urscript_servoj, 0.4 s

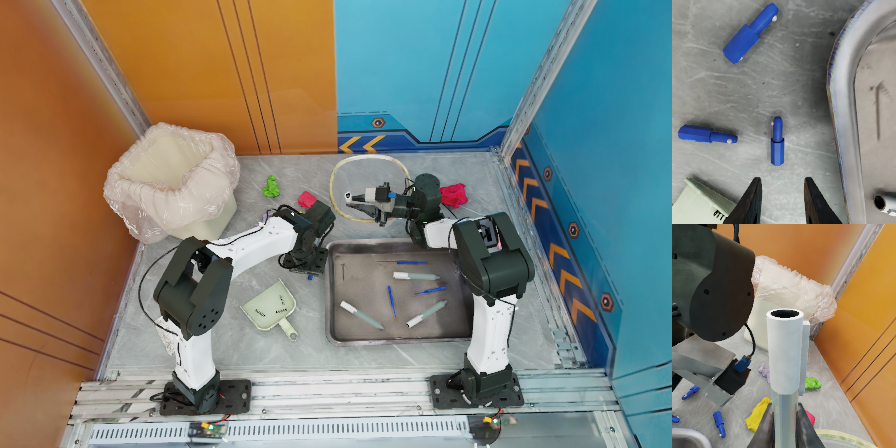R joints 14 117 60 57 -67 -24, 413 -41 193, 16 99 -1, 90 -14 41, 14. L joints -38 111 78 -51 0 -24, 298 72 51, 8 -6 -99, -24 -97 3, 30. Camera -120 -8 912, 55 1 -84, -2 -100 -2
servoj([0.2380, 2.0355, 1.0515, 0.9894, -1.1652, -0.4200]) # right
rq_move(216) # right
servoj([-0.6682, 1.9426, 1.3644, -0.8924, -0.0044, -0.4202]) # left
rq_move(173) # left

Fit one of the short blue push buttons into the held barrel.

servoj([0.2270, 2.0637, 1.0884, 0.9717, -1.1728, -0.3871]) # right
rq_move(255) # right
servoj([-0.6815, 1.9404, 1.3303, -0.8505, -0.0486, -0.4020]) # left
rq_move(172) # left
